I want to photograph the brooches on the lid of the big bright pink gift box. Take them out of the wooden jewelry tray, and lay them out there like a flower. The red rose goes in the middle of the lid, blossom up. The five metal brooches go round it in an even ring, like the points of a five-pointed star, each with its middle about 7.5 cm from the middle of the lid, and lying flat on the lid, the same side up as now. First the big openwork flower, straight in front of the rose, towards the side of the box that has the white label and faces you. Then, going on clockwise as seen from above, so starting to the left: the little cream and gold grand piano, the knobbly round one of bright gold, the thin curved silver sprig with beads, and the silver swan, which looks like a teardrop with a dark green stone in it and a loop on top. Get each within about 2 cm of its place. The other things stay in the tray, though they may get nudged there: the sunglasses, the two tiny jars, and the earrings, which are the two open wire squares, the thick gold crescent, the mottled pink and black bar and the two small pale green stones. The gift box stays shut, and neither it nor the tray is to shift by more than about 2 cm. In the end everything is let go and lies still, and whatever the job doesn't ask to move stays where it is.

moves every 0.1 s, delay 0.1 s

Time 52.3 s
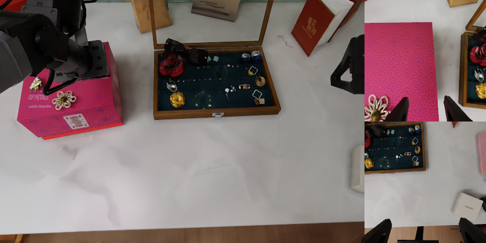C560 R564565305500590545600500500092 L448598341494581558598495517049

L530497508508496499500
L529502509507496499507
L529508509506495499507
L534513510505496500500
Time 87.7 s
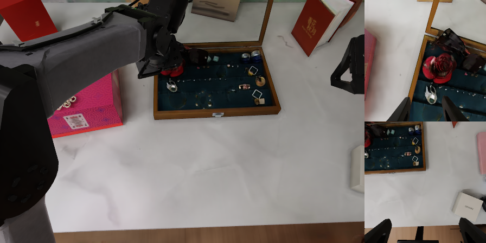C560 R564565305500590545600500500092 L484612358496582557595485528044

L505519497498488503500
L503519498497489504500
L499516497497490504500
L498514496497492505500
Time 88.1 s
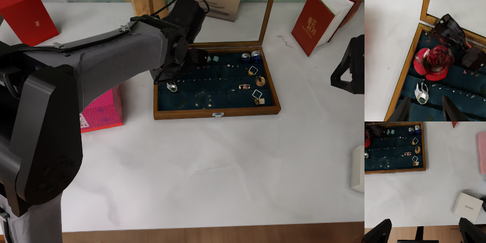C560 R564565305500590545600500500092 L489618357493584554593485534044

L495511496498493505500
L494510497498494505500
L493510497498495505500
L493509497498495505500
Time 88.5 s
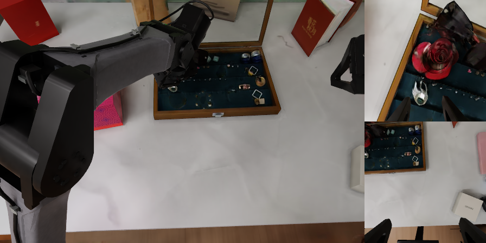C560 R564565305500590545600500500092 L490622357492585552592487537044

L494506498499496505500
L494506498499496505500
L494507498498496505500
L494506498498496505500
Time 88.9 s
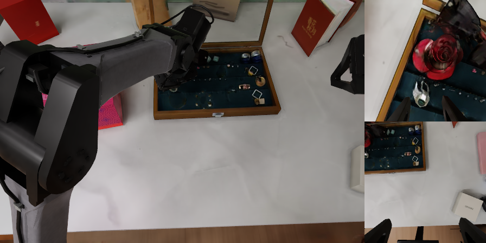C560 R564565305500590545600500500092 L490625356491586550592488538044

L493505498499496505500
L493502497499496505500
L493501497499496505500
L493501497499496505500
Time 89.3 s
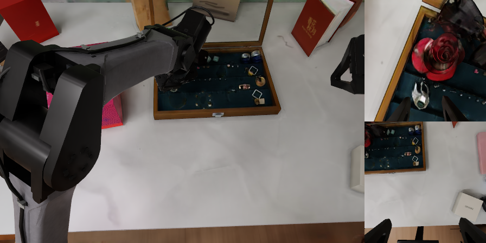C560 R564565305500590545600500500092 L490626357491586550592488538044

L493501497499496505500
L493501497499497504500
L495501498500498503500
L496501499
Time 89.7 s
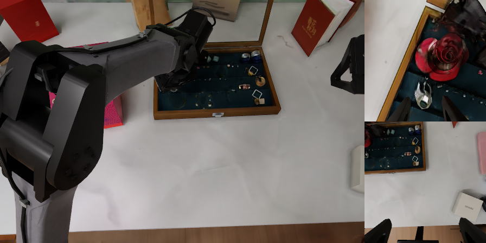C560 R564565305500590545600500500092 L489626356486586549591491541044

hold
hold
hold
hold
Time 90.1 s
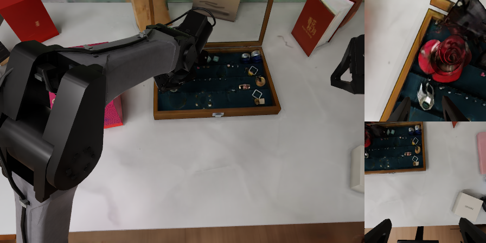C560 R564565305500590545600500500092 L488626356485586549591492541044

L501507499
L502512499
L502516499
L502518500
L502515501
L502512502
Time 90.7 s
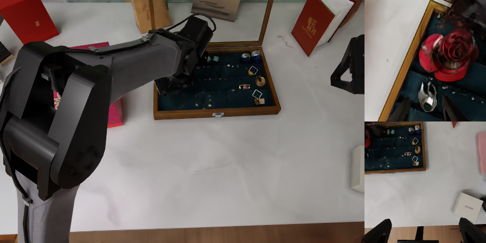C560 R564565305500590545600500500092 L489629355484586548591494541044

L502510503
L502511502
L502512502
L502510502
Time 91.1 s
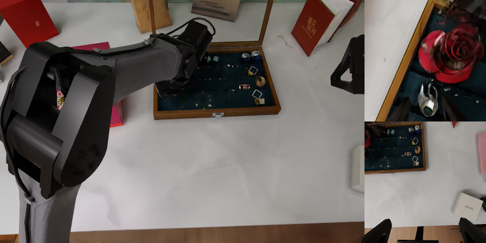C560 R564565305500590545600500500092 L489632355485586548591493541044

L502507502
L501504502
L501503502
L501503502
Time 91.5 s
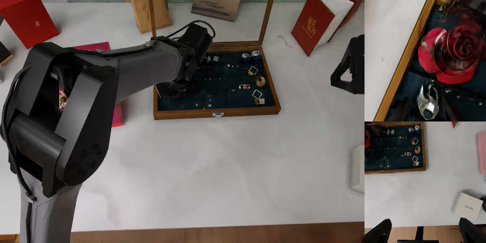C560 R564565305500590545600500500092 L489633355485586548591493541044

L501503502
L501503501
L500502501
hold
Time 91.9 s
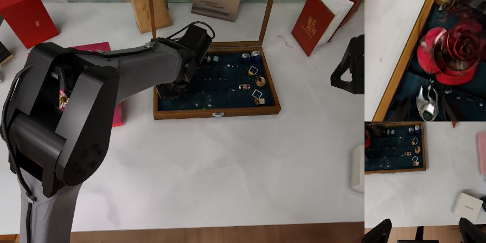C560 R564565305500590545600500500092 L489633356485586549591492541044

hold
hold
hold
hold
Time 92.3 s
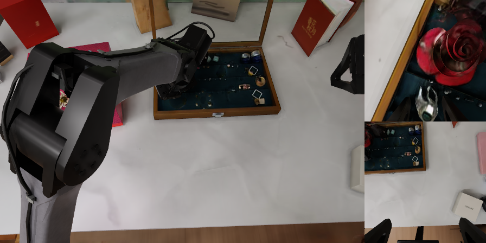C560 R564565305500590545600500500092 L489633356485586550591492541044

L500500500499500500495
L500500500499500500495
L500500499499500500495
L500500500500500500495
L500499500500500500495
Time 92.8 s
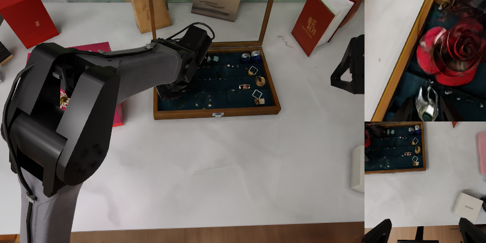C560 R564565305500590545600500500092 L489634356485586549591492541037

L500499500500500500495
L500499500500500500495
L500499500500500500495
L500499500500500500495
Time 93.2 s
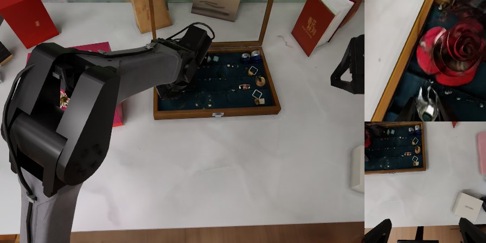C560 R564565305500590545600500500092 L489634356485586549591492541029

L500499500500500500495
L500499500500500500495
L500499500500500500495
L500499500500500500495
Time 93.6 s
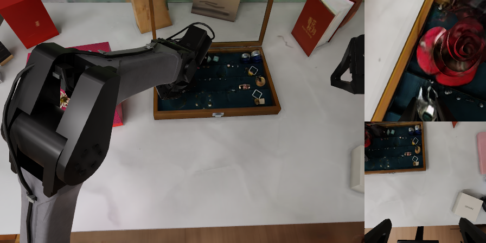C560 R564565305500590545600500500092 L489634356485586549591492541025

L500499500500500500495
L500499500500500500508
hold
hold
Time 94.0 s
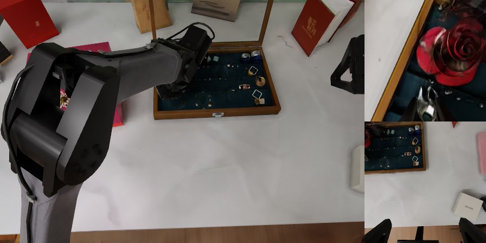C560 R564565305500590545600500500092 L489634356485586549591492541025

hold
L501487502502500499500
L503476504504500497500
L505459507508500495500
L506443510511500493500
L503430508511501493500
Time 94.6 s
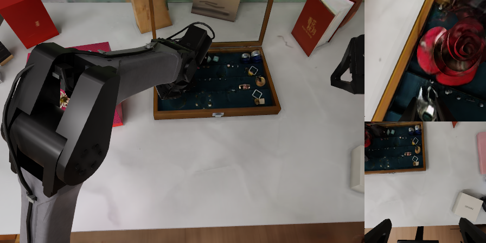C560 R564565305500590545600500500092 L489633356485586550591492541025

L499421507509502494500
L486419501505507496500
L473424494501511498500
L461439488499513500500
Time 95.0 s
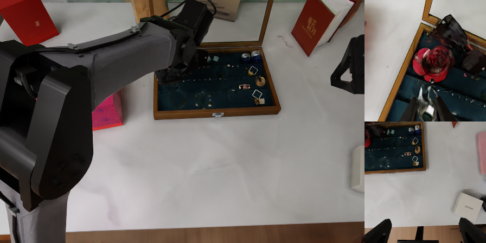C560 R564565305500590545600500500092 L489616357490583555591486539025

L458449487499514501500
L464460486499515501500
L467470482499517501500
L466475482499517501500
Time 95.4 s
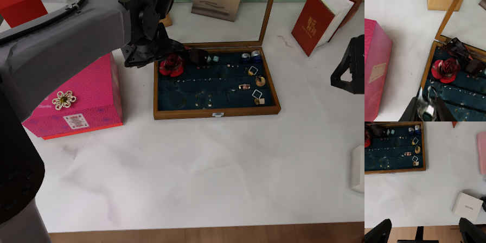C560 R564565305500590545600500500092 L475602356493583555594487532025

L467475483500516501500
L466474485501516502500
L466476484501517502500
L467480483501517502500
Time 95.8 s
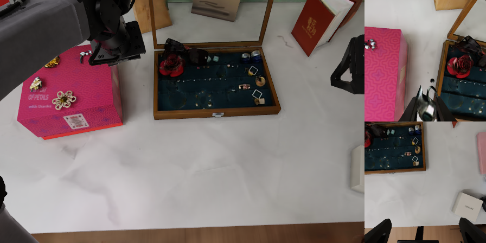C560 R564565305500590545600500500092 L462599352496585553597491523025

L466488483498517503500
L467496483495517503500
L471500484494517503500
L480509485492516502500
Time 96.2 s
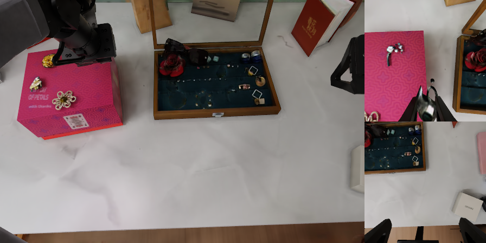C560 R564565305500590545600500500092 L446598349497588548599497513025

L490514487491515502500
L497517489491514501500
L500518492491512500500
L501519495493509499500
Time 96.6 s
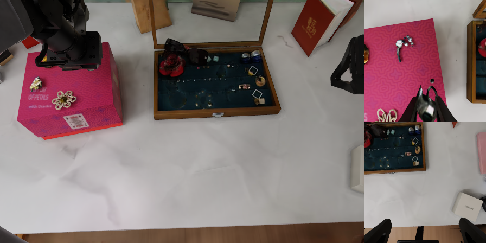C560 R564565305500590545600500500092 L443601346498591542600501505025

L501515497495507498500
L503510499497506497500
L502510499497505497500
L502511499497504497500
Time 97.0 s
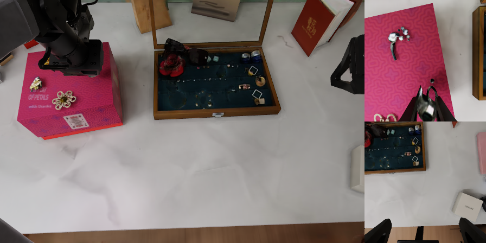C560 R564565305500590545600500500092 L442606345498593536600502501025

L502511499497504497500
L503510499497503497500
L503508499497503497500
L503505499498503497500
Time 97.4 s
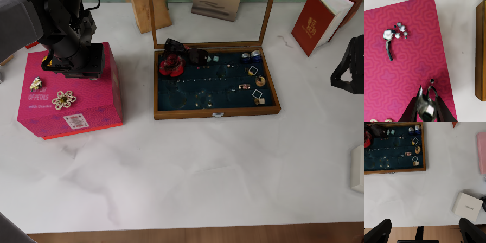C560 R564565305500590545600500500092 L442609345498594533600502500025

L503502499499503497500
L503500500500503497500
L503499500500503497500
L503499500500503497500
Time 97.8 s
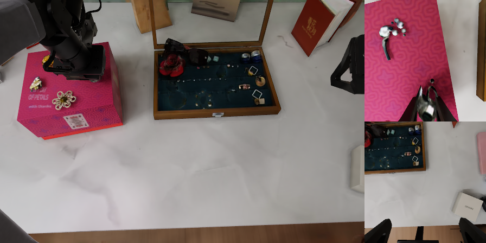C560 R564565305500590545600500500092 L442610345499595532600501500025

L502499500500503498500
hold
hold
hold
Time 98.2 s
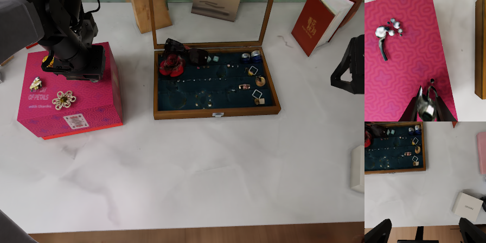C560 R564565305500590545600500500092 L443610345501595532600500498025

hold
hold
hold
L500499501501499500518
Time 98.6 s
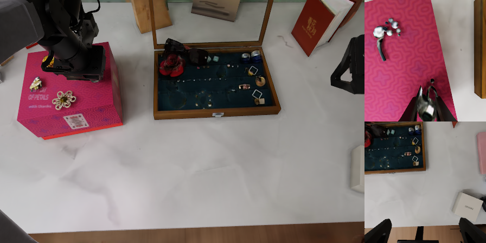C560 R564565305500590545600500500092 L443610345502595532600499497025

L500499501501499500518
L500499500501500500510
hold
hold
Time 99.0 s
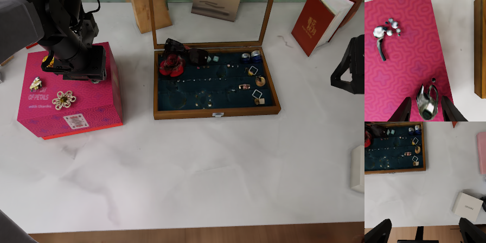C560 R564565305500590545600500500092 L443610345502595532600499497042

hold
L500490507504500500500
L501481513507500500500
L504465515509499499500
L507451515510499499500
L519458516509498499505
L531472514507497499505
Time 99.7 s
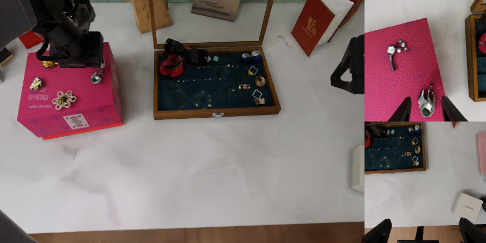C560 R564565305500590545600500500092 L443601350502592540600499497043

L541486514505496499500
L531496509502495500500
L526505513501493500508
L525513516502492500508
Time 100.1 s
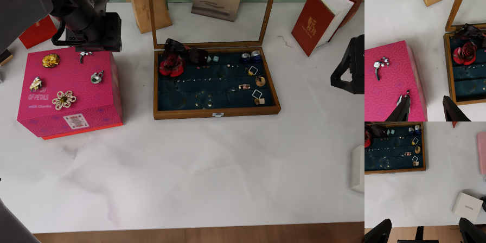C560 R564565305500590545600500500092 L456594354505588546600496495048

L530515522503492500500
L528511520504494500500
L532507525507494499508
L531506527508492499508
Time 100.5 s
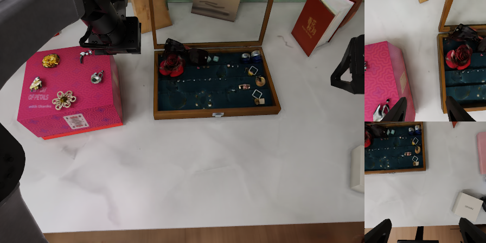C560 R564565305500590545600500500092 L464599357504589545600496499056

L535507531508492499505
L530508526507493499500
L530511525505493500508
L530512525503492501508
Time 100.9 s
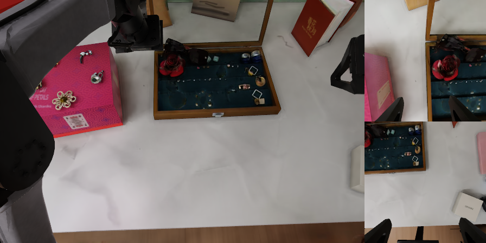C560 R564565305500590545600500500092 L474602363505588548600494501064

L534514528503492501500
L528516517500493502500
L520524508497494503500
L513527505496493504500
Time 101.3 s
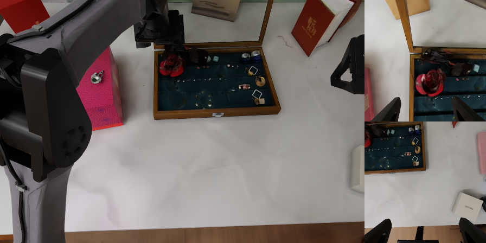C560 R564565305500590545600500500092 L486606371505586551600492504069

L511527506496493504500
L509525505496494504500
L507524501496495504500
L503521498496496504500
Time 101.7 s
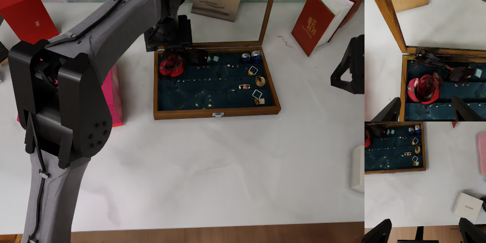C560 R564565305500590545600500500092 L489611374502587549599493508069

L501520498497496504500
L501518499497497504500
L501518499498497504500
L501516499498497504500
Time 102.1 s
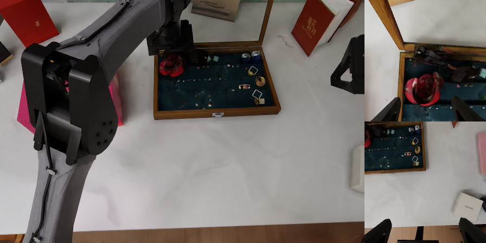C560 R564565305500590545600500500092 L490614374501589546599494509069

L501516498498497504500
L501518498498497504500
L501518498498498504500
L501515498498498504500
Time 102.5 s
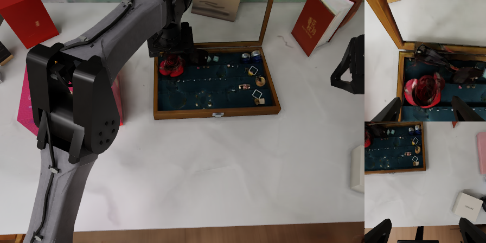C560 R564565305500590545600500500092 L490616374501589545599495509069

L501513498498498504500
L501513498498498504500
L501511498499498504500
L501510498499498504500
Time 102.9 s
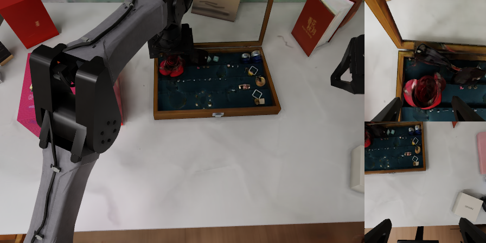C560 R564565305500590545600500500092 L490618374500589545599496510069

L501508498499498503500
L500507499
L499503500
L498499501
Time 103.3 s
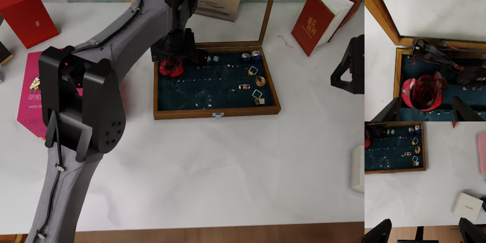C560 R564565305500590545600500500092 L490620373497590543599498511069

L499497501
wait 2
L500509500
L500517500
L500524500
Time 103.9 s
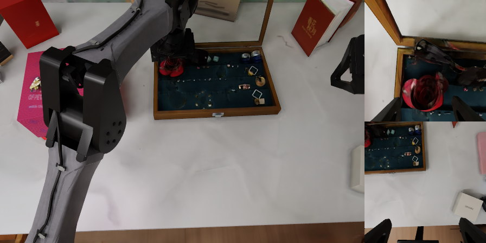C560 R564565305500590545600500500092 L490621373496590543599499511069

L500521502
L502513506504501498500
L503508507505501498500
L503506507504501498500
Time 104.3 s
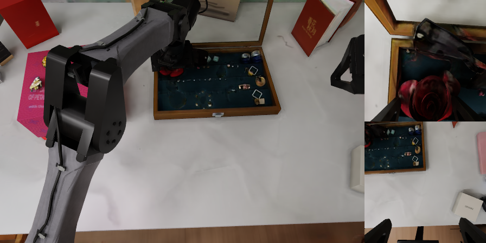C560 R564565305500590545600500500092 L489630371495591540599501511069

L503503506504501498500
L503503506504501498500
L502507504503501498500
L501507503
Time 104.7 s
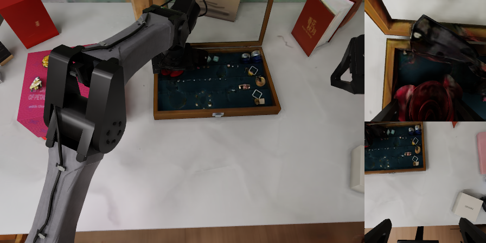C560 R564565305500590545600500500092 L489632372495591542599500511069

L501503503
L502500504503501499500
L502499503
L502499504
L502499504503501499500
L502499504503500499500
L501500503
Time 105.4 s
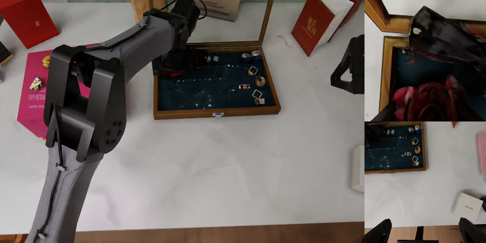C560 R564565305500590545600500500092 L489633372496591542599500511069

L501499502
hold
hold
hold
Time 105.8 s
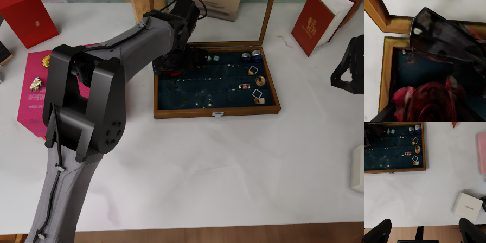C560 R564565305500590545600500500092 L490633373496590544599499511069

hold
L501499500500501499495
L500500500500501499495
L500500500500500500495
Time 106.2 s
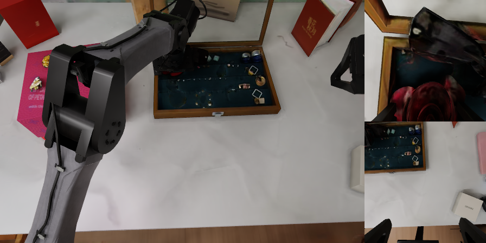C560 R564565305500590545600500500092 L490633373496590544599499511066

L500500499499501500495
L500499499499501500495
L499499499499500500495
L500499498499500500495
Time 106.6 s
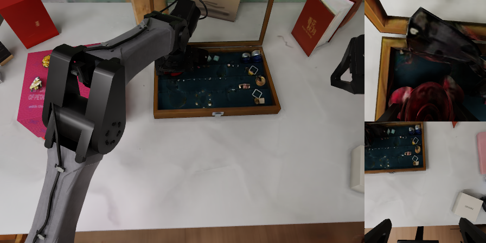C560 R564565305500590545600500500092 L490633373497589545599498511059

L500500498499500500495
L500500499499500500495
L500499499499500500495
L500499499499500500495
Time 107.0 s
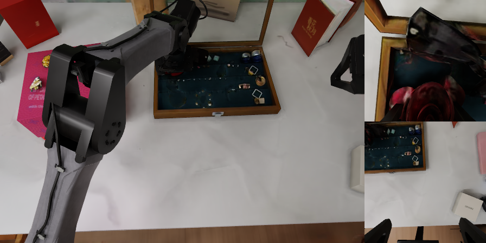C560 R564565305500590545600500500092 L490633373497589545599498511053

L500499499499501500495
L500499499499501500495
L500499499499500500495
L501499499499500500495
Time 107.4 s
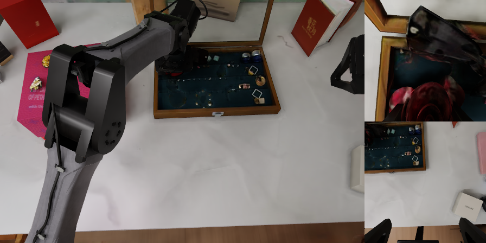C560 R564565305500590545600500500092 L490633373496590544599499511050

L501499501500500499508
hold
L501501501
L501501501
